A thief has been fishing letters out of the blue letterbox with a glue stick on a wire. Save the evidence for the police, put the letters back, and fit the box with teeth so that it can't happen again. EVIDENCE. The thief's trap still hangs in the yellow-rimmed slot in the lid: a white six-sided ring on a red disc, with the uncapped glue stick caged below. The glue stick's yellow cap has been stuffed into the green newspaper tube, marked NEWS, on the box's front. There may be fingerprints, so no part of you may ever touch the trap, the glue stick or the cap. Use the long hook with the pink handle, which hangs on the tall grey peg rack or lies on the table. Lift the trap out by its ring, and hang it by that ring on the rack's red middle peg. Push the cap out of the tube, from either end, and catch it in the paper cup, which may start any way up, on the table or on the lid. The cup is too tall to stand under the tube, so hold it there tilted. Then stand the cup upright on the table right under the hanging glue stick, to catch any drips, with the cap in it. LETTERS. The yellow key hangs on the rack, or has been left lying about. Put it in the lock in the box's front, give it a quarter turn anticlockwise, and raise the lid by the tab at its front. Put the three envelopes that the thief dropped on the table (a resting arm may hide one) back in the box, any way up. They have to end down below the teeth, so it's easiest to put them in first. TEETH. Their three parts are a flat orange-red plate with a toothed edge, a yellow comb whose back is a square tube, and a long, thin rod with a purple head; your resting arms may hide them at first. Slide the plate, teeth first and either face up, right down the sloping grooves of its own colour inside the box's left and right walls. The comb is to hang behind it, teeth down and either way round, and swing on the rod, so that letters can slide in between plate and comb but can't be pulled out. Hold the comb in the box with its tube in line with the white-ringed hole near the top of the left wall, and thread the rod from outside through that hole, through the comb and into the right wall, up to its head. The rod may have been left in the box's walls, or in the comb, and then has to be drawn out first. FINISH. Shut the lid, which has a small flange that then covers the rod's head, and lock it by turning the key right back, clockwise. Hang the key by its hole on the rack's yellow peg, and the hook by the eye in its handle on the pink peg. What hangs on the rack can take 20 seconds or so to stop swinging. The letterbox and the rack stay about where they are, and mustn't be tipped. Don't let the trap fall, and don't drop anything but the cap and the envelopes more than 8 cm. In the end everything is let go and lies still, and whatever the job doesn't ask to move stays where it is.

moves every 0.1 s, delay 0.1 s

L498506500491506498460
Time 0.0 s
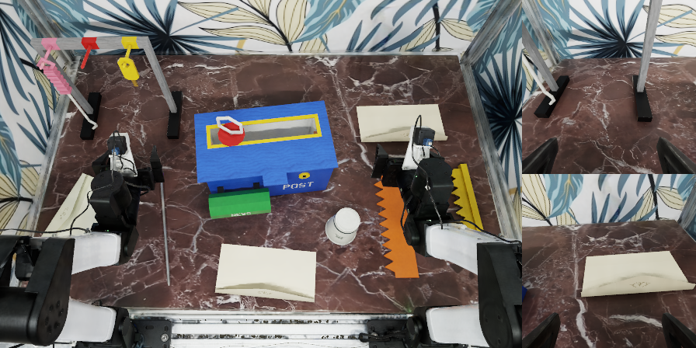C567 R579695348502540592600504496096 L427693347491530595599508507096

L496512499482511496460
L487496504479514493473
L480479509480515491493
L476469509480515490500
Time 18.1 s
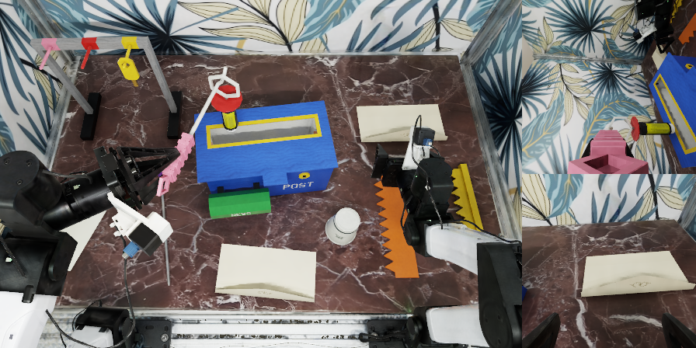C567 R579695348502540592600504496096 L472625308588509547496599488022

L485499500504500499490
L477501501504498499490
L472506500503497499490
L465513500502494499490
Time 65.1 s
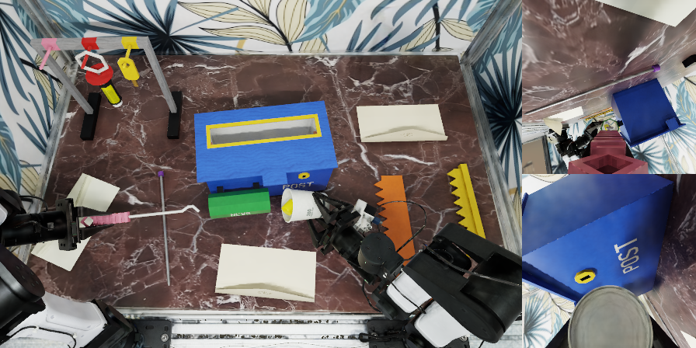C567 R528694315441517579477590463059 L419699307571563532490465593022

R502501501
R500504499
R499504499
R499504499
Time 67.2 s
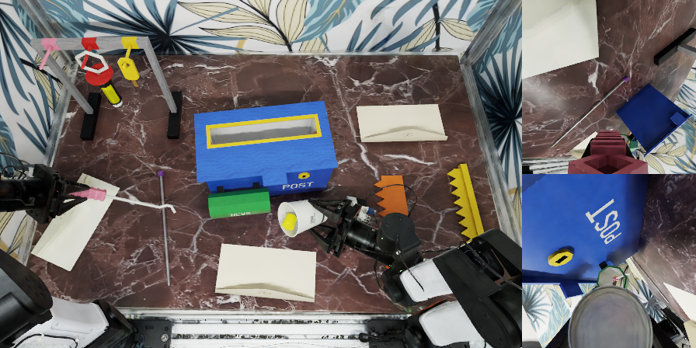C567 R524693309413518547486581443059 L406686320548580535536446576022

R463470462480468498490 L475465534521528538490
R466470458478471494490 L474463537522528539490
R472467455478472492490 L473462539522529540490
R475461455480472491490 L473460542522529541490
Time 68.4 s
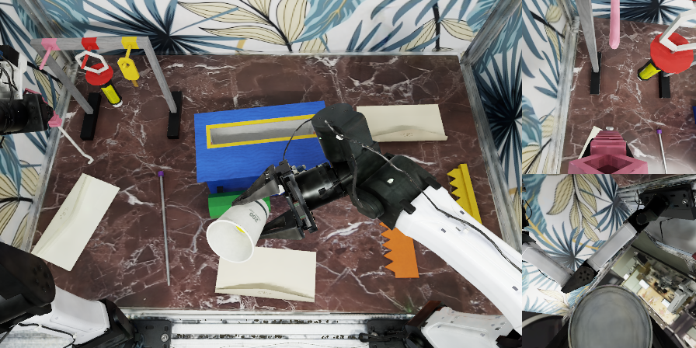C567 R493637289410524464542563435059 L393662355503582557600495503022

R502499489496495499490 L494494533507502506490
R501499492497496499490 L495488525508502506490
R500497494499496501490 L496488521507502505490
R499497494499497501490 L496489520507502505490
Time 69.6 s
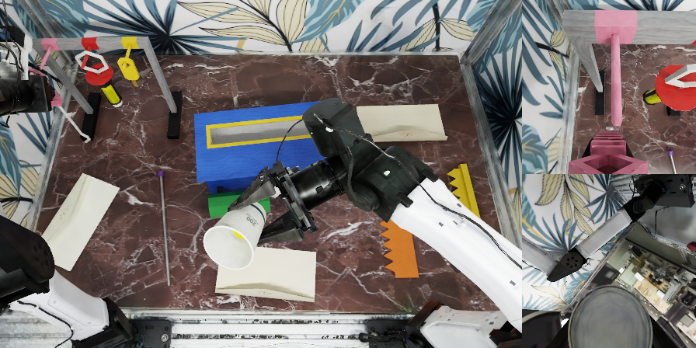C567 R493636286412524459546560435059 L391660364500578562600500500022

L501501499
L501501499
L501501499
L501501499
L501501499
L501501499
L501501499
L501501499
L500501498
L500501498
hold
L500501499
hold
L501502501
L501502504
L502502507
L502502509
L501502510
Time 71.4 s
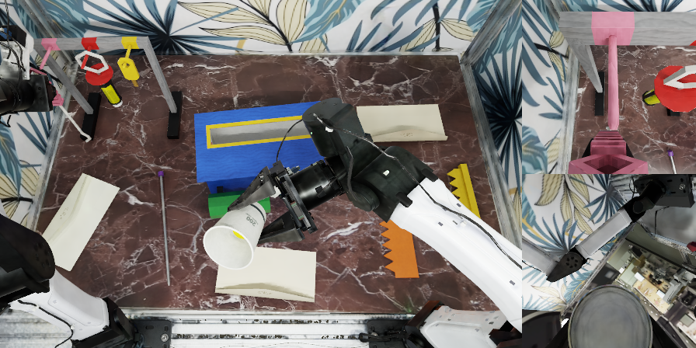C567 R493637286412524459546560435059 L392660364500578562600500500022

L500500509
L499498507
L499498505
L499498504
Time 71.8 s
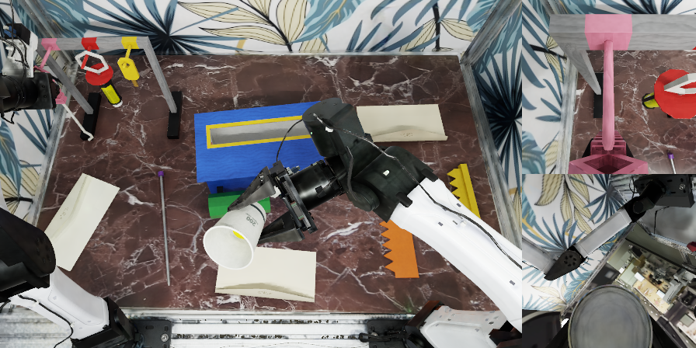C567 R493637286412524459546560435059 L393661366501579562600500499022

L499498503
L499498503
L499498504
L499499503
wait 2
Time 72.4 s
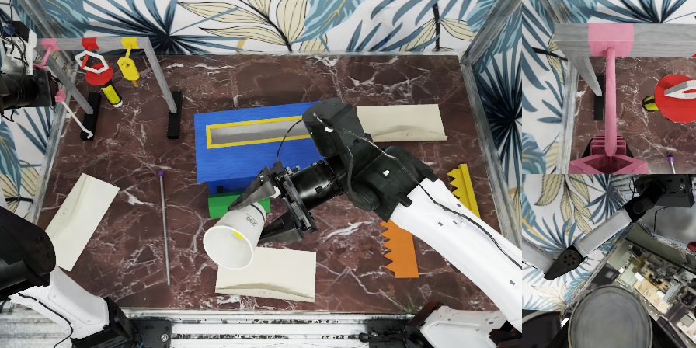C567 R493637286412524459546560435059 L392660367500578562600500500022

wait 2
L500500502
L500501503
L500501505
L501502505
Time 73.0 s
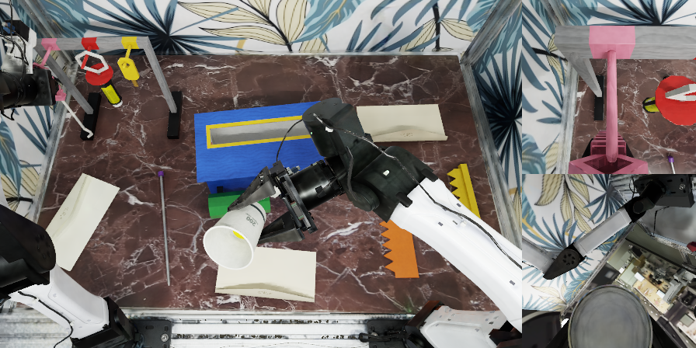C567 R493637286412524459546560435059 L392661368500578562600500500022

L500501506
L501501505
L500500504
hold
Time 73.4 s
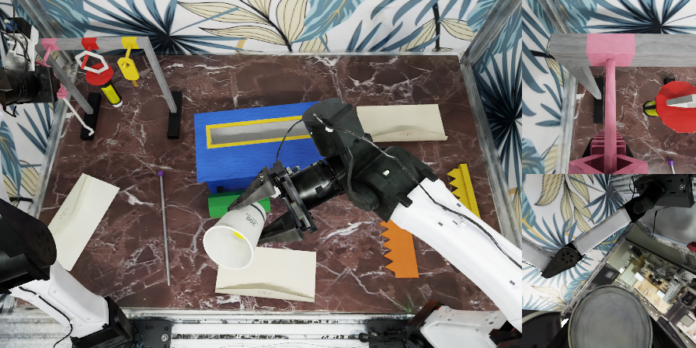C567 R493637286412524459546560435059 L392661370500578562600500500022

hold
hold
hold
L500501504
L500502508
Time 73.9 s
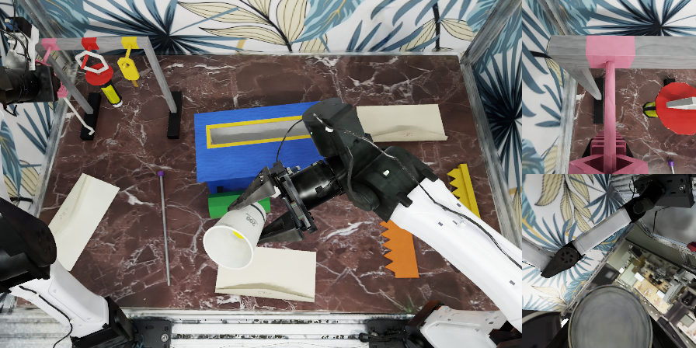C567 R493637286412524459546560435059 L392661370500578562600500500022

L500503512
L500503513
L500504511501500499490
L500504508
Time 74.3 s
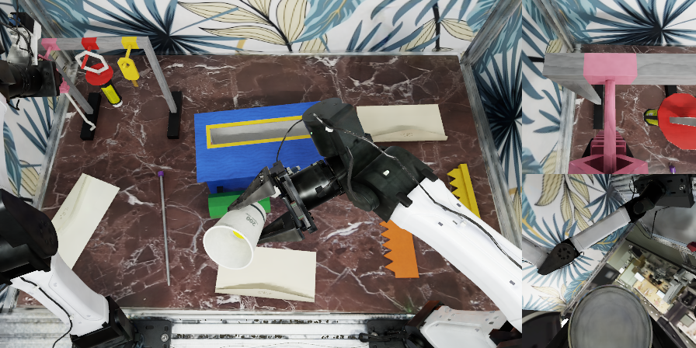C567 R493637286412524459546560435059 L392662374500578562600500500022

L500505506
L500505507
L500504507
L500502506
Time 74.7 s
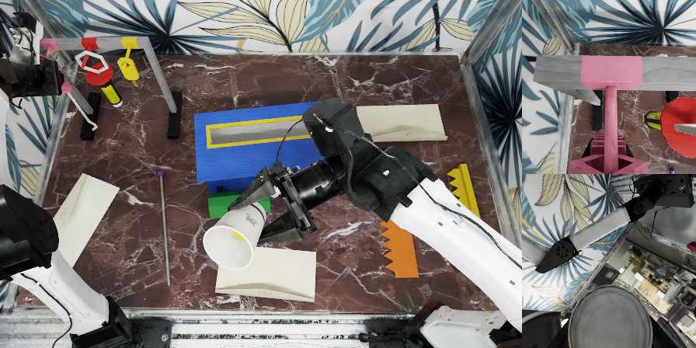C567 R493637286412524459546560435059 L392663375501579561600499501022

L500500505
L500499505
L500499504
L500500504
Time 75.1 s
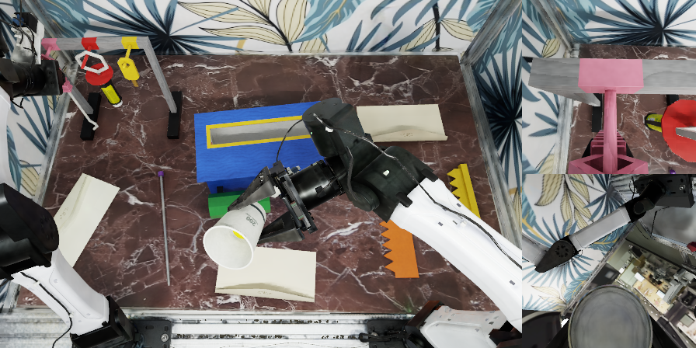C567 R493637286412524459546560435059 L392664375501579562600499500022

L500501502
L500502501
L500503500
L501503499
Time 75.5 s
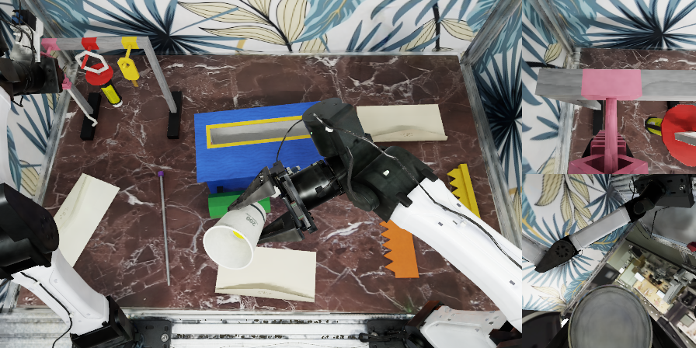C567 R493637286412524459546560435059 L392663377500577563600499500022

L501503499
L501503498
L501502499
hold
hold
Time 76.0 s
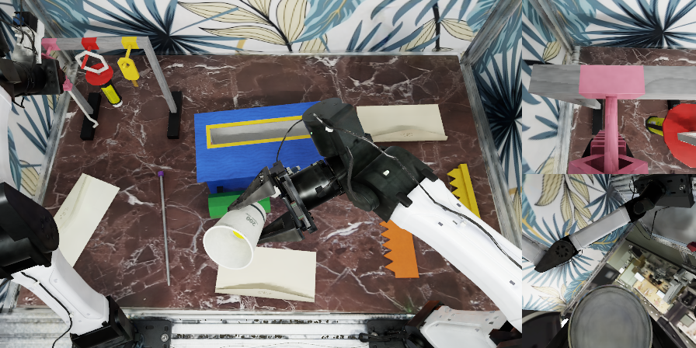C567 R493637286412524459546560435059 L392664376500578563600499500022

hold
L500499499499500500521
L500499499499500500521
L500499500499500500518
L500499500
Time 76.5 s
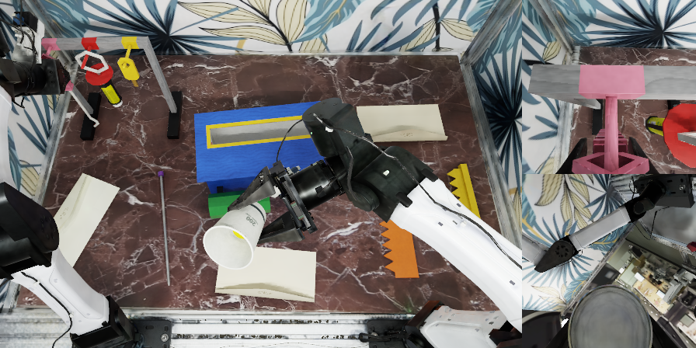C567 R493637286412524459546560435059 L392664376500578563600499500041

hold
L501501498
L501502496
L502503495498500499500
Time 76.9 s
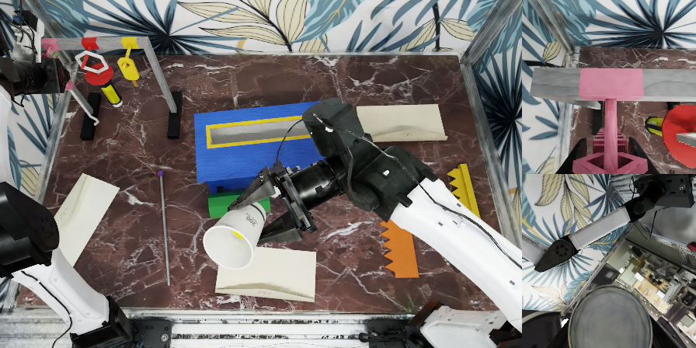C567 R493637286412524459546560435059 L392664377501578563600499500041

L503491485498501499500
L505478474498502499500
L512454465505508499500
L520429459514513499500
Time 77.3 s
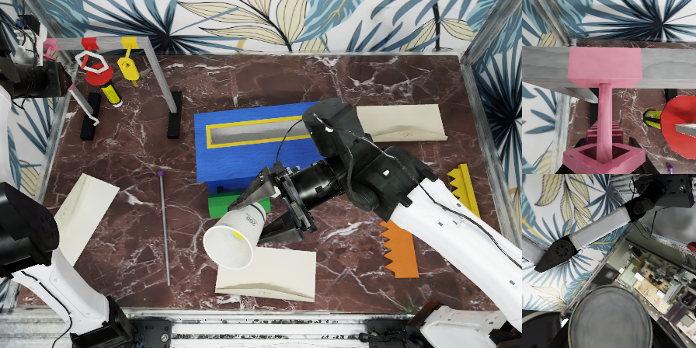C567 R493637286412524459546560435059 L394665374503581559600497499041

L534419452528521499500
L547427446536528499500
L560448445539531499540
L565457451543533500540
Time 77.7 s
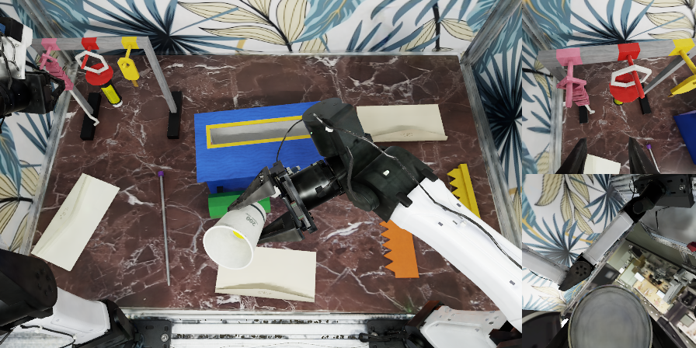C567 R493637286412524459546560435059 L404646357517566573598495481050

L567463453545533501532
L567463451546532501512
L567462449547532502506
L568463446547532503500
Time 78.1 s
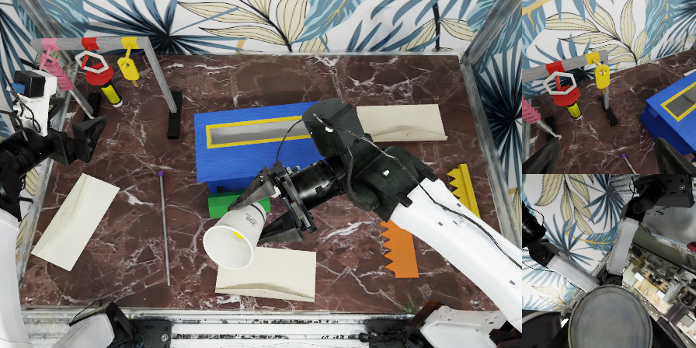C567 R493637286412524459546560435059 L425641339542536583589503454091

L569467443546533504500
L569471440544533505500
L566475436543533505500
L563477433543532505500
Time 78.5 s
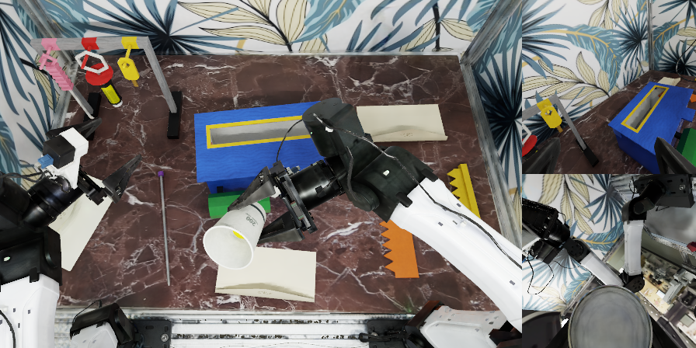C567 R493637286412524459546560435059 L446637321568504574571525434091

L560480429543531504500
L557481426543531502500
L551484425542531500500
L545486425541530497500
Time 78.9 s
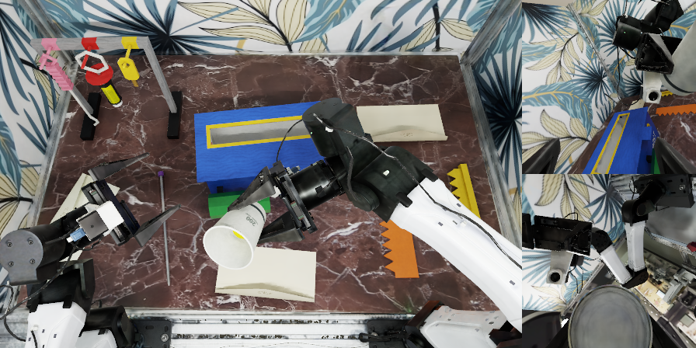C567 R493637286412524459546560435059 L466634300590483541544553427091

L536496439529526496500
L530503451519523496500
L516502471512513497500
L505502485507505498500
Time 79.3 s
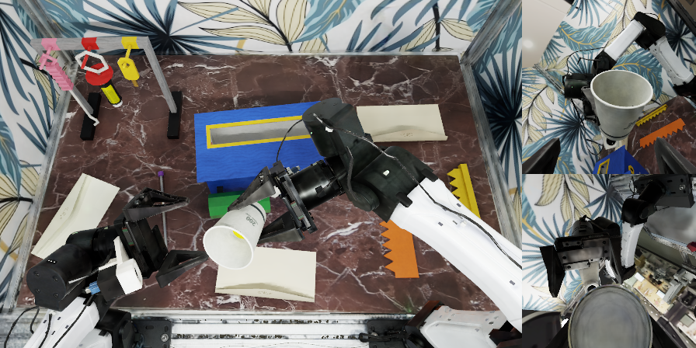C567 R493637286412524459546560435059 L479634282597474505522569431091

L498501494505499498500
L497502496503498498500
L497503497
L498503498
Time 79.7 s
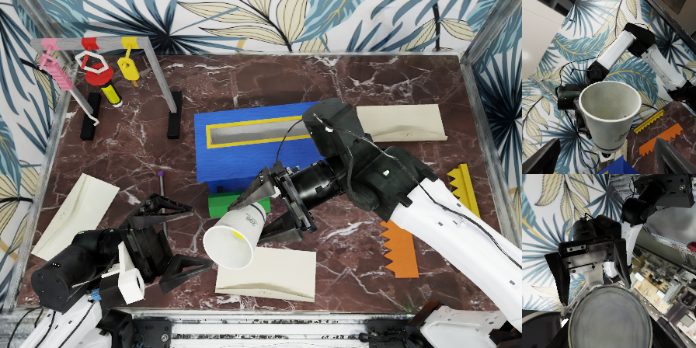C567 R493637286412524459546560435059 L480633279596473500520572434091

L498502500
hold
L499500502
L499499502
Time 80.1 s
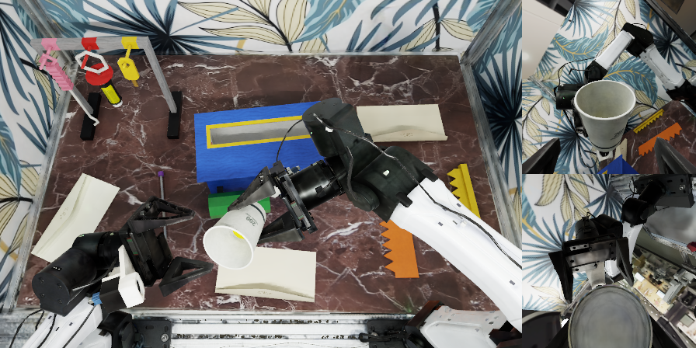C567 R493637286412524459546560435059 L480634278596473500520573434091

L499499502
L499499503
L500500502
L500501502
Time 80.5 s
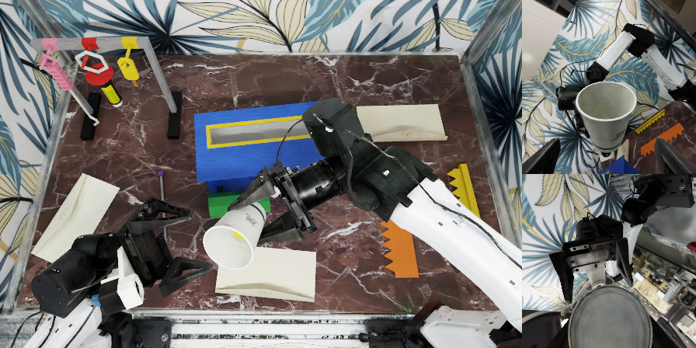C567 R493637286412524459546560435059 L480634278596472501522573435091

hold
hold
hold
L511502510499497501500
L521503518498493501500
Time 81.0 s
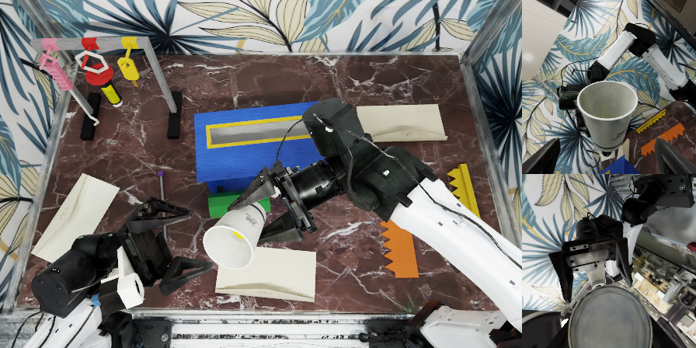C567 R493637286412524459546560435059 L480634279596472502523573435091

L530495514499494501500
L534487509502495500500
L529483503504498499500
L523483498504501499500
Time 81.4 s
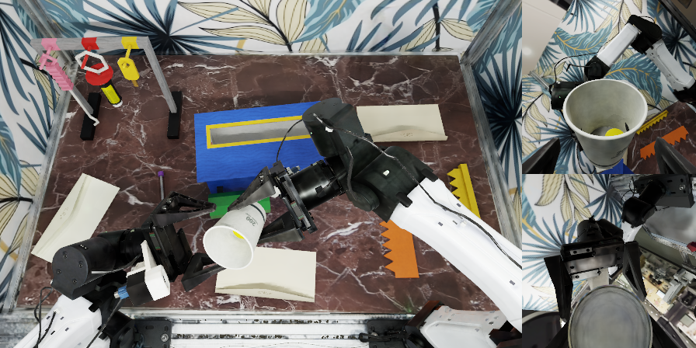C567 R493637286412524459546560435059 L489633281596472503523571433091

L513488499503500499500
L507489499503500499500
L503490498503500498500
L501489496504501498500
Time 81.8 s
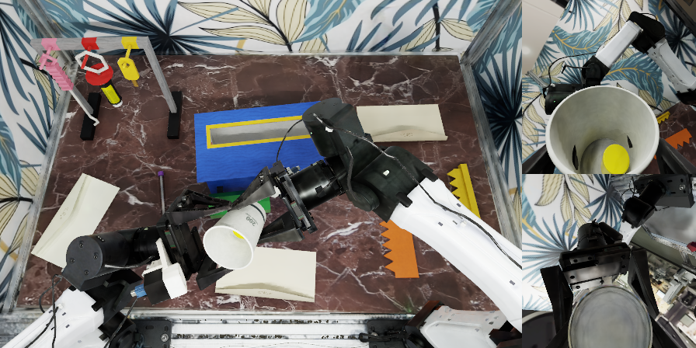C567 R493637286412524459546560435059 L493633282596473504523571433091

L501488495504502498500
L501489494504502498500
L501490495504502498500
L501493496503502499500
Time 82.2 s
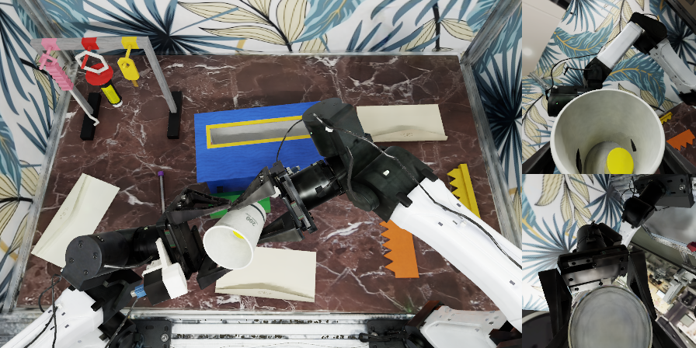C567 R493637286412524459546560435059 L494632281596472504524571434091

L500496497502501499465
L499496497502501499465
L500498497501501500480
L499499499501500500491
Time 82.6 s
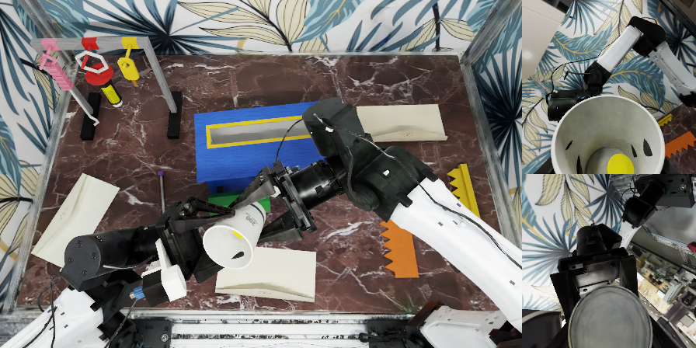C567 R493636286412523459546560435059 L494631281596472503523572435065

L499499499501500500491
L499499499501500500491
hold
hold
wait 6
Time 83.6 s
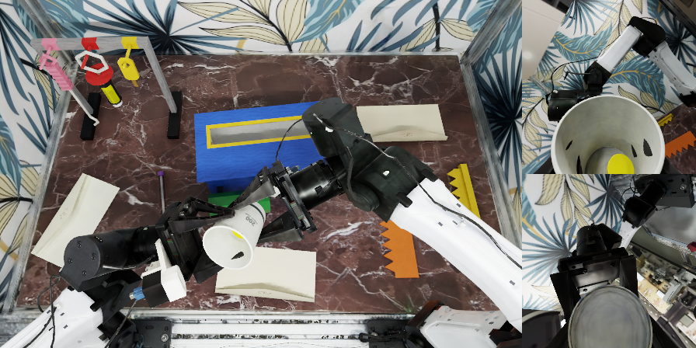C567 R493636286412523459546561435059 L494631281596472503523572435065

R501501500499500500520
R501501500499500500520
R501501500499500500514
L501501502
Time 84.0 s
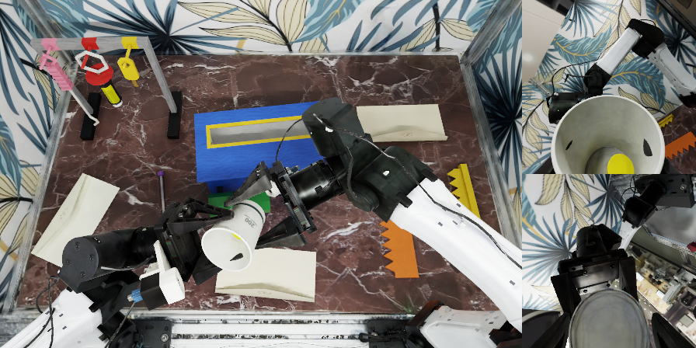C567 R493636286412523459546561435077 L493630280596471502523573436065

L501503503
L501502503
R502502497 L501502502
R503503495499498499500 L501502501
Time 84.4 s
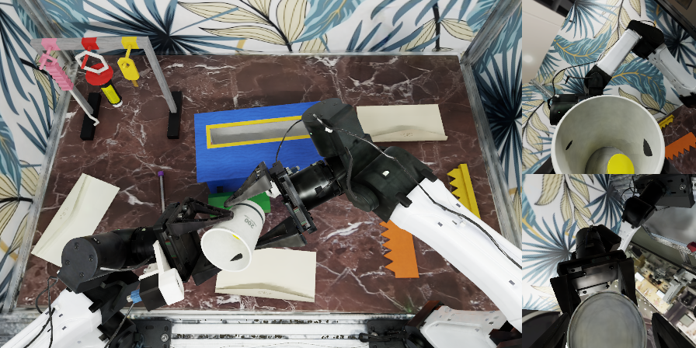C567 R493637286412524459546560435077 L493630280596471501523574436065

R513499497 L500500501498500499490
R524494501500497500500 L499498502
R526488509501499502500 L486507514492493496490
R524484515502500503500 L473517526486486494490
